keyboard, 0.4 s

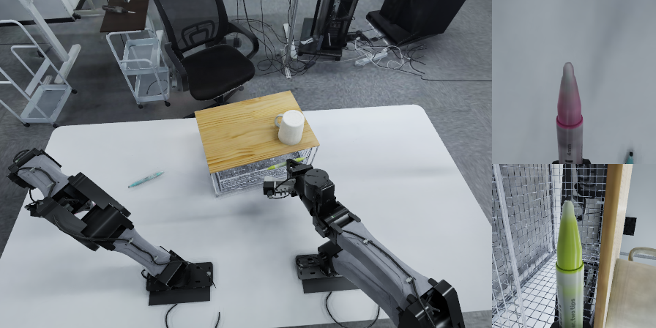R 129 684 415, -27 32 91, -10 -95 31, 12. L -501 743 303, 0 100 1, -42 -1 91, 12. Camera 854, -1 85 52, 100 1 0

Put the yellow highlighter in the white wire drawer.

R> a11 f26 w38 k2 e1 l1 x12 L> d37 r8 w2 i1 e25 j2 x12
